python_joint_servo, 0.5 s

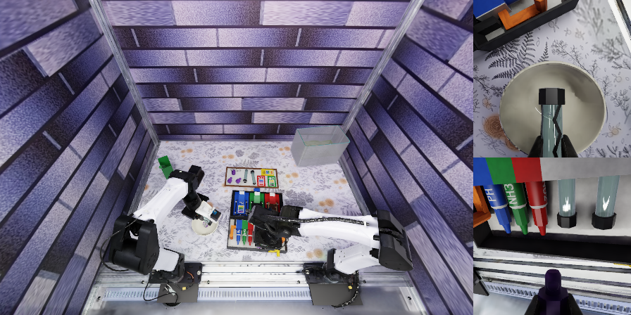R joints 70 82 57 -51 -9 79, 79 -24 100, -5 28 -96, -16 -95 -26, 21. L joints -15 80 59 -74 16 105, 187 210 110, -14 -22 -97, -87 50 1, 17. Camera -143 68 886, 65 0 -76, 0 -100 0
right.servo_j([1.219, 1.434, 1.000, -0.890, -0.155, 1.379])
right.gripper.move(0.021)
left.servo_j([-0.267, 1.402, 1.022, -1.288, 0.272, 1.839])
left.gripper.move(0.017)

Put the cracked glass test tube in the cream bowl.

right.servo_j([1.210, 1.474, 0.968, -0.850, -0.134, 1.382])
right.gripper.move(0.009)
left.servo_j([-0.267, 1.403, 1.022, -1.288, 0.272, 1.839])
left.gripper.move(0.002)
